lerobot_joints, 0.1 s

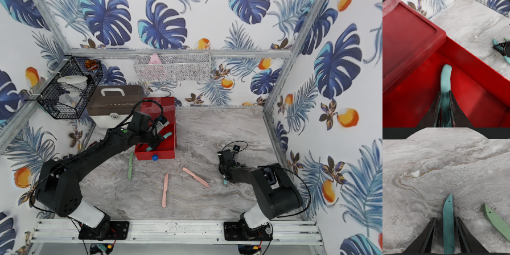R joints 18 89 28 5 26 34, 317 -277 14, 60 -26 -75, -40 -92 -1, 39. L joints -26 91 70 -27 12 14, 371 81 176, 48 -46 -74, -70 -71 -1, 16. Camera -120 -64 872, 63 0 -78, 0 -100 0
{"right_j1.pos": 18.2, "right_j2.pos": 89.2, "right_j3.pos": 27.8, "right_j4.pos": 4.8, "right_j5.pos": 25.7, "right_j6.pos": 34.4, "right_grip.pos": 42, "left_j1.pos": -26.0, "left_j2.pos": 91.2, "left_j3.pos": 69.5, "left_j4.pos": -27.4, "left_j5.pos": 12.1, "left_j6.pos": 13.7, "left_grip.pos": 17}

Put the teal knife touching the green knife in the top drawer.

{"right_j1.pos": 18.0, "right_j2.pos": 88.9, "right_j3.pos": 27.9, "right_j4.pos": 4.0, "right_j5.pos": 25.3, "right_j6.pos": 34.3, "right_grip.pos": 41, "left_j1.pos": -25.9, "left_j2.pos": 91.1, "left_j3.pos": 68.6, "left_j4.pos": -27.4, "left_j5.pos": 12.1, "left_j6.pos": 13.7, "left_grip.pos": 0}
